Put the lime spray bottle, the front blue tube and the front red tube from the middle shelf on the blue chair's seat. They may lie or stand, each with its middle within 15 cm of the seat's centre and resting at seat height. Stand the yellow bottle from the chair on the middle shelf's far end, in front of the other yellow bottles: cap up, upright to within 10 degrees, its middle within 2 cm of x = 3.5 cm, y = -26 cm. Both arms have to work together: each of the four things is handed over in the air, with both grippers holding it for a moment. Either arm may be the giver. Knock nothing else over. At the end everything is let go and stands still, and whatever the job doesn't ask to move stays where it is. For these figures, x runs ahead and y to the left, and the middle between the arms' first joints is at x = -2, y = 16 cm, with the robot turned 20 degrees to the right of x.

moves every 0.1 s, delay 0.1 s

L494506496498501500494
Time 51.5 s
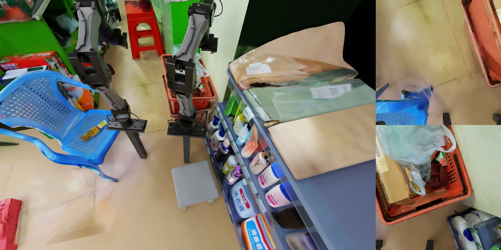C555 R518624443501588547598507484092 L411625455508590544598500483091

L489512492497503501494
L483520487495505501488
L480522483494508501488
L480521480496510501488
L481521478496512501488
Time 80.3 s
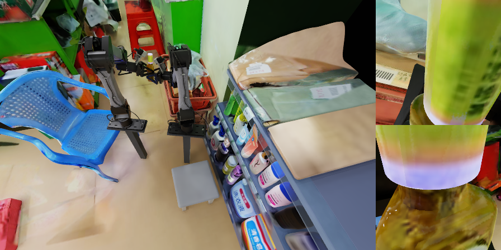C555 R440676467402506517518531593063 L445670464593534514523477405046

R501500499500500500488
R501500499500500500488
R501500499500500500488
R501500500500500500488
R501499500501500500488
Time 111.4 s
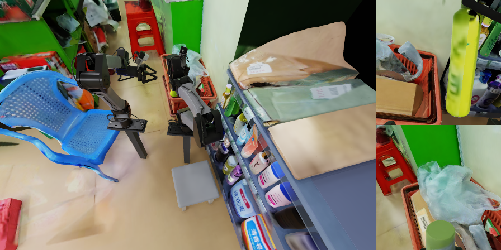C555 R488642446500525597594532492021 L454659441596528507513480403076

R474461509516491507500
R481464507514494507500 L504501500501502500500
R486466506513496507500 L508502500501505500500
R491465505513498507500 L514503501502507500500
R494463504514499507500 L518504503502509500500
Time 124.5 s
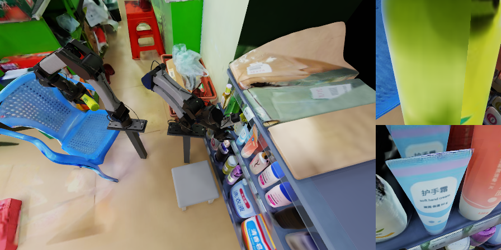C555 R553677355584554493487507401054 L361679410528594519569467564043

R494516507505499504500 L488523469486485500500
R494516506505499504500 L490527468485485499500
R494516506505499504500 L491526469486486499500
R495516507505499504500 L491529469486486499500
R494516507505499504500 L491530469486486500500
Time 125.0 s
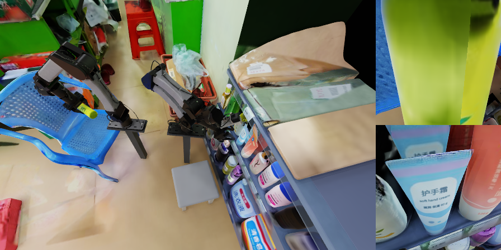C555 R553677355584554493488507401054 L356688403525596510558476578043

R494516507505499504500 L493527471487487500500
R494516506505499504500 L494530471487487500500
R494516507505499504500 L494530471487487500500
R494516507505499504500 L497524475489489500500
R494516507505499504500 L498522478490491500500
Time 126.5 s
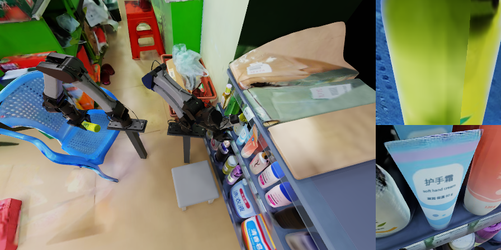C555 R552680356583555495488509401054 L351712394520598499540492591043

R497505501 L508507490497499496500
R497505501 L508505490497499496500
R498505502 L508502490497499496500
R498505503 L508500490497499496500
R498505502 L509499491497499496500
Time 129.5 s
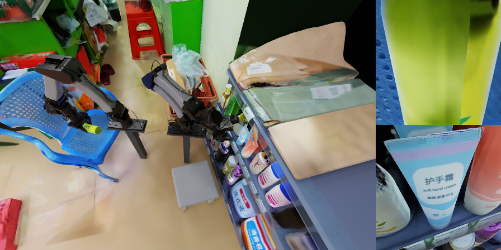C555 R552681356583556496489510401054 L352714392521598497539494592043

R511497501496487495500 L504521499
R513493497495486493500 L501524500
R514491495494485491500 L497523500
R515491495495485491500 L494520500
R517490494494485490500 L493517501500500503500
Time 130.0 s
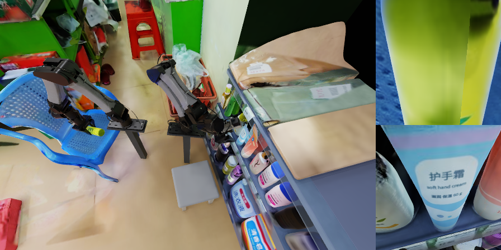C555 R554685355582556508501512401054 L355722391526597497539493592043

R519488494494484489500 L494514500
R521486493494485488500 L495512500
R522485493494485488500 L496510500
R522484493494486488500 L497507500
R522483491494488488500 L498505500
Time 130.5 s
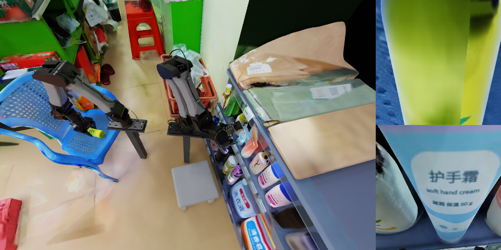C555 R559688355582552523518515403054 L354726391524597497539493592043

R522486492495490488500 L498503500500500501524
R522489494497492489500 L498503500500500501524
R520491498498493491500 L498503500500500501515
R520491500498494492500 L498503500
R518491502499494493500 L498496500
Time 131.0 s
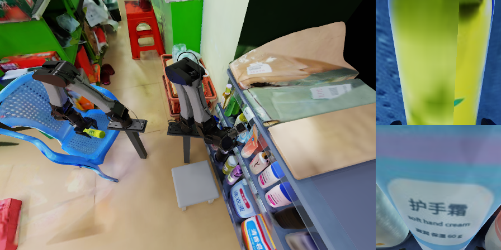C555 R565689354584546529527511404054 L354726392524597497539493592066

R515494503501495495500 L499490500
R511493501501497496500 L499477500
R509492500501498496500 L499465500
R508491499501498497500 L498456500
R507492499502498497500 L497456500
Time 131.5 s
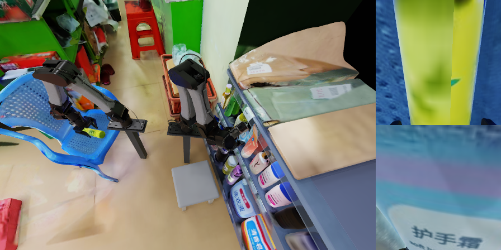C555 R566688355584545531529510405054 L354719391524597497539494592066

R506494500502498498500 L497461500
R506494500 L498467500
R506494500 L497474500
R506494500 L496476500
R506494500 L495477500
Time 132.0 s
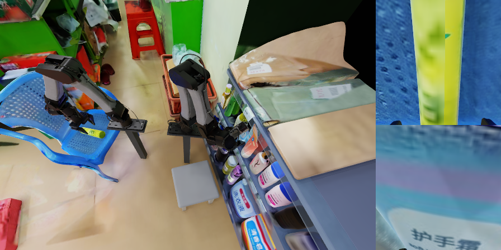C555 R567688355584544531530510405054 L355713391526597497539493592066

R505494500 L493476501
R505494500 L492475501500501503500
R505495500 L492475501500501503500
R504496500 L493476500500501503500
R504496500 L494478501500501503500
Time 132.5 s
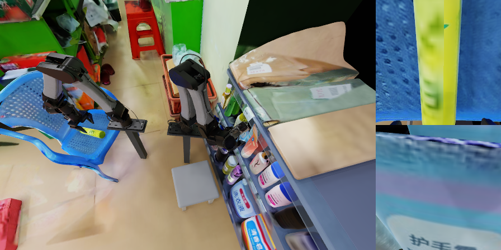C555 R567688355584544532530510405054 L355709391526596496539493592066

R504496500 L493481501500501503500
R504496500 L493483501500501503500
R504496500 L492485501500501503500
R504496500 L492485501501501504500
R504496500 L492485501501501504500
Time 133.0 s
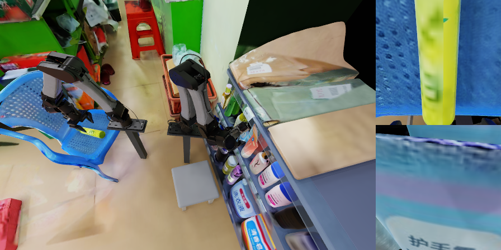C555 R567688355584543532530510405054 L355708391527596496539493592066

R503497500 L492485501501501504500
L492486501501500504500
L492486501501500504500
L492486501501500503500
L492486501501501503500
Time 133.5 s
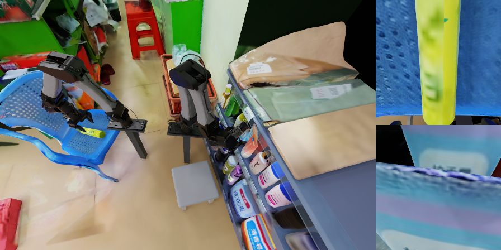C555 R568687355584543533531511406054 L355708391526596496539493592066

L492486501501501503500
L492486501501500504500
L492486501501500504500
L492486501501500504500
L493487501501501504500
L493487501501501504500
L493488501
L495491501
L495491501
L495491501
L495491501
L495492501
L495492501
L495492501
L495492501
R499500500500500500494 L495492501
R499500500500500500494 L495492501
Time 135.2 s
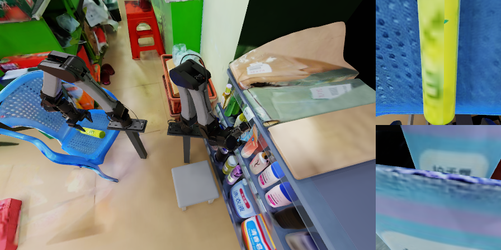C555 R568687355584543533531511406052 L354706391524597496539494592066

R500500500500500500488 L496494501
R500500500500500500488 L499497501
R500500500500500500488
R499500500500500500488
R499500500500501500494
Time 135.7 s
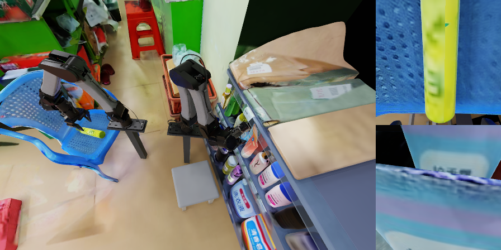C555 R568687355584542533531511406043 L353704391523597496539494592066

R499500500500500500494
R498497500500500500494 L499491500500500500496
R497494499499500500504 L499481500
R495492498 L505473506503503499500
R493490498 L513470512505505498500
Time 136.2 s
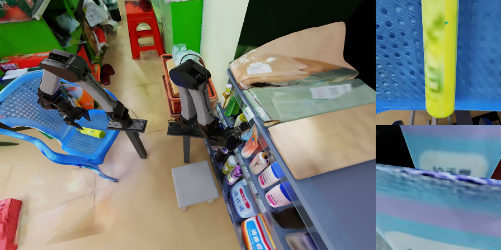C555 R568686355584543533531513406043 L352699392521598497540494592063

R488490497498501498500 L525472520509509496500
R483491496498502498500 L533476526512512495500
R485494497 L528485524511510495500
R481497505499501499500 L534490527513511493500
R477499510500501500500 L539492529514512491500
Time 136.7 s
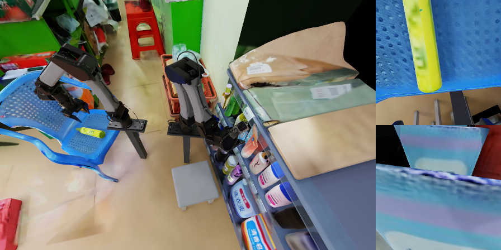C555 R564683352586542530528511405043 L358689396520598502549488586063

R477500511 L539493528513512492500
R478501519502498502500 L540491531515513493500
R479503526503495503500 L542491532516513493500
R480504528503494503500 L540494529515512492500
R479504536504491504500 L541494530516513492500
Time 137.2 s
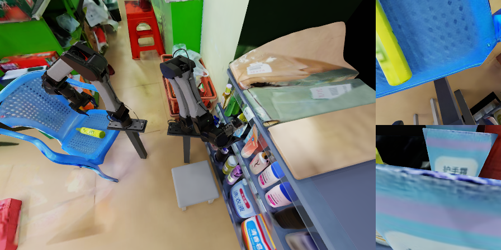C555 R559680356586542530529508405043 L369683404524596512562475574063

R477505544505488505500 L542493531517513492500
R479505543505488505500 L540495529516512492500
R479504549506485505500 L540494529516512492500
R479504552507483506500 L540494528516512492500
R480503550506483505500 L539495527515512492500
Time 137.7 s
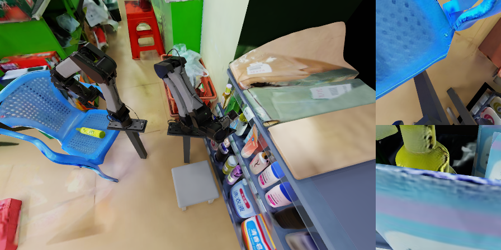C555 R554679369579545543542512410043 L381680412530593522572463559063

R480501550506481505500 L541494528517512492500
R479500550505480505500 L542494529518513491500
R481500542505483505500 L538495525516511491500
R480497539504483504500 L538494526516512491500
R479496539504482504500 L540493527518513491500
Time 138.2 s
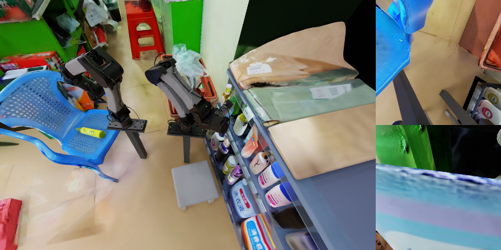C555 R550679386563546562562519424043 L392677420537587531579452539063

R483495533503484503500 L535495523515511492500
R481494533503483503500 L536494524517512492500
R479492534503482504500 L537493526518513491500
R482493527503486504500 L531495522516511492500
R480492528504485505500 L530494525518511493500
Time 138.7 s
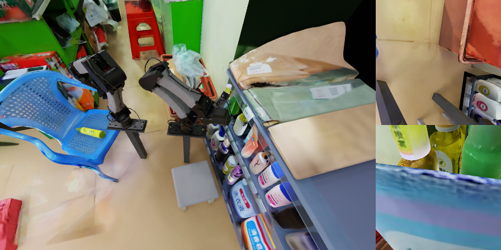C555 R543678401541546578580522444043 L405674426549579536581443516063

R477492530504483506500 L530493528520513493500
R481493525503486505500 L525495524517511494500
R478492525503485505500 L526493526518511493500
R476491527504484506500 L528492527520513493500
R469489533504479506500 L535491530523516492500
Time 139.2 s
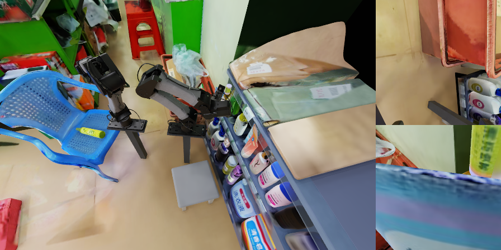C555 R537676411522546586589526463043 L413672431557572539580440495063

R467488533504478507500 L535489530524516492500
R468487531504478507500 L534488530525516491500
R469486530504478507500 L534486530525517491500
R469485529504478506500 L534486529524517490500
R469483528505478505500 L534486528524517490500
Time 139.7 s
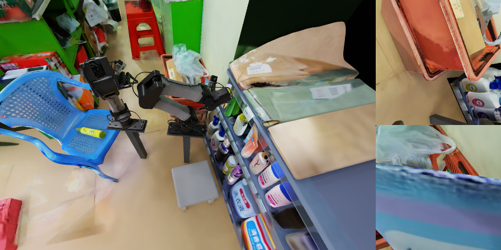C555 R523673425486544589593536497043 L424670439570560539572441463063

R481486519504486502500 L525490521517512490500
R480485519505486502500 L525491520516512490500
R476484521505484503500 L527491519517514490500
R479486518504486502500 L524492515514513490500
R479485518504485503500 L525492515515514490500
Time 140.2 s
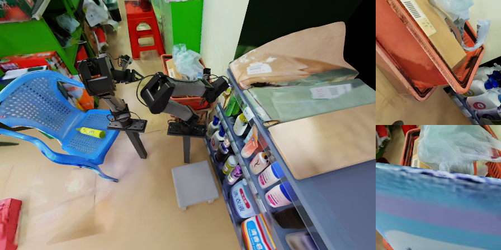C555 R512669434462540583589541521043 L432667445579550537561447441063

R476484520505484503500 L528490515517515490500
R478484517505485502500 L525491513516514491500
R476483518506485502500 L526490512516515491500
R474482520506484502500 L527490512516516491500
R476484518505485502500 L526492510514515491500
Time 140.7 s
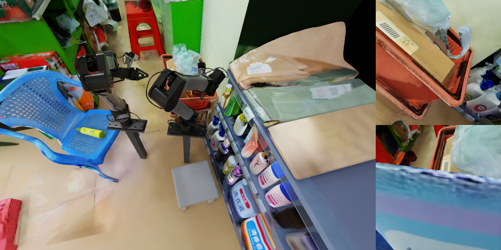C555 R502666441443537573580544540043 L439666449586541531549453427063

R475483518505485503500 L528489511517516491500
R473482519506484503500 L530486512520518491500
R478485515505487502500 L525488510516516492500
R479486515505488503500 L525487510517516492500
R480486514505489503500 L524484511518516492500
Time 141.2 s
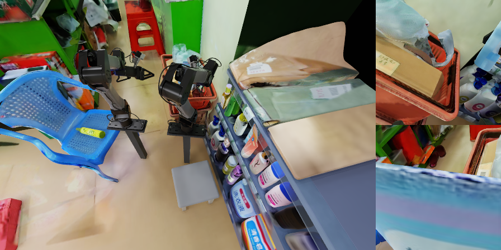C555 R491663449427533560568546557043 L448665451592534521533462414063

R481488512505490502500 L522485509517514492500
R483488511505491502500 L521486507515514492500
R486488510505493502500 L520488506514514492500
R486488510504492502500 L520489505513514492500
R488489508504493502500 L519491504512513493500
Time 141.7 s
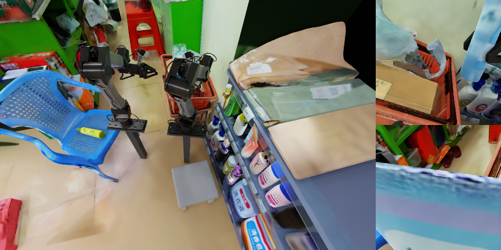C555 R484661453420530552560547565043 L453664454595529513522470407063

R491490507504494501500 L517492502510513493500
R491492505503495501500 L516493501508512494500
R493493504503496501500 L514494500506511494500
R493493504503496501500 L514497496503511494500
R493494505503497501500 L514499495502511494500
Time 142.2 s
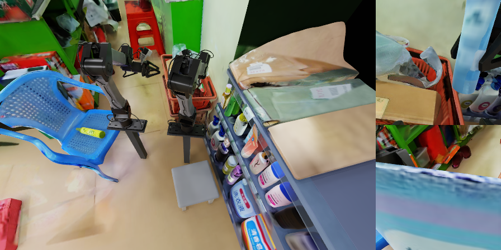C555 R481660455417529547555547569043 L457663455596527507514477404063

R495494504503497501500 L513499494501511494500
R498494503503498501500 L511499494500510494500
R500494502503499501500 L509498495500508494500
R500494502503499500500 L508498495499506494500
R500494501503499500500 L507498495499505494500
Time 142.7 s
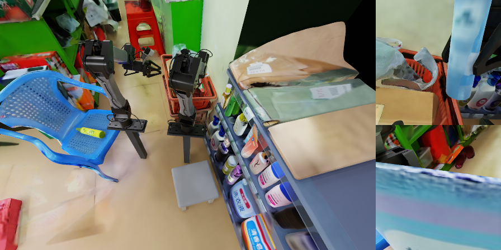C555 R480660455416528546554548570043 L458663455596528502508479403063

R500494501 L507498496500505494500
R500495501 L507498496500505494500
R500495501 L507498496500505494500
R500495501 L507498496499505494500
R500495501 L507498496499505494500
R500495500 L506498497499504494500
R500496500 L504498498500503495500
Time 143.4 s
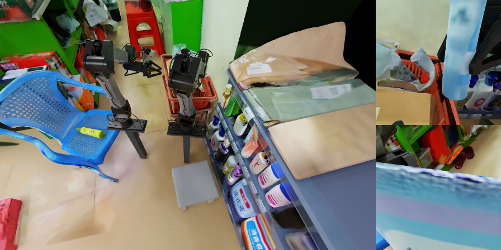C555 R480659456416528546554547570043 L459663454596526501506479402063

R500496500 L504499498499503495500
R500497500 L504499498499503496500
R500497500 L504499498499503496500
R500497500 L504499498499503496500
R500497500 L504499499499503496500
R500497500 L504499499500503495500
R500497500 L504499499500503496500
R500497500 L504499499499503496500
R500498500 L504499498499503496500
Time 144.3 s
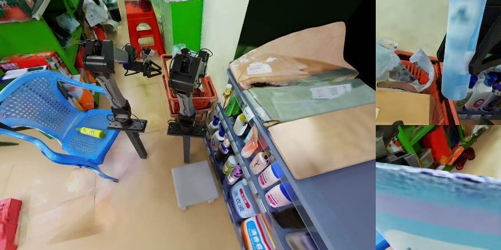C555 R480659456415527546553547571043 L459663454597526500506479402063

L504499499499503496500
L504499499500503496500
L504499499500503496500
L504499499499503496500
L504499499499503496500
L504499499499503496500
L504499499500503496500
L504498500500503496500
L504498500500502496500
L503497500501502496500
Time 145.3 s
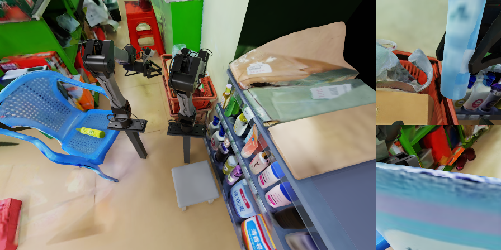C555 R480659456415527546553547571043 L459663454597525499505478403063

L503498500500502497500
L503498499500502497500
L503498500500502497500
L505500496499505496500
L508501492499508496500
L511501491499510495500
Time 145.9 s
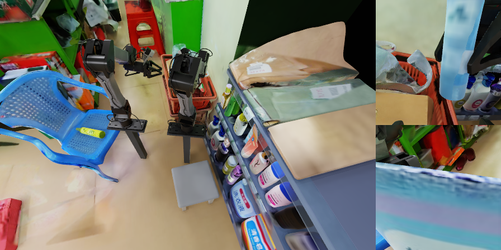C555 R480659456415527546553546571043 L460663454597524497502478402063

L513502490498512495500
L515502491498512495500
L517502492497512494500
L521503493497512494500
L523503497497511494500
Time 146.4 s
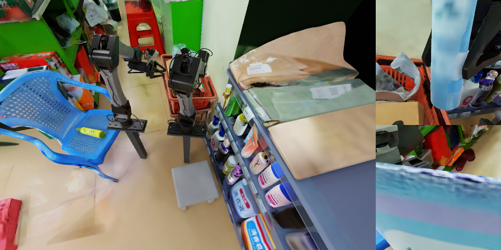C555 R480658456415527546553546571043 L466665453596522482487478403063

L524503497497510495500
L523503496497508495500
L519502496497506496500
L516502497497504496500
L513501499497502496500
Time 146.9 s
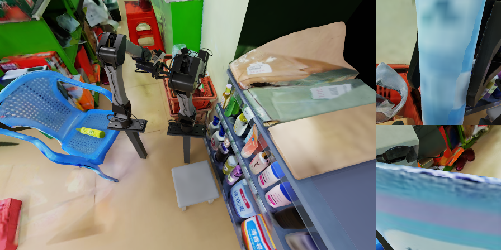C555 R480658456415527546553546571043 L474666451594520471476477406063

L512501499498502497500
L509502497497501497500
L508503494496501497500
L507504493496501497500
L506500494498501497500
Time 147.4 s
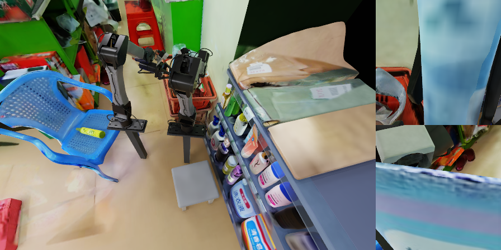C555 R480658456415527546553546571043 L477668451593519470475475406063

L505497494499501497500
L504497493499501497500
L503496493499501497500
L502495493499501497500
L501493494500501497500
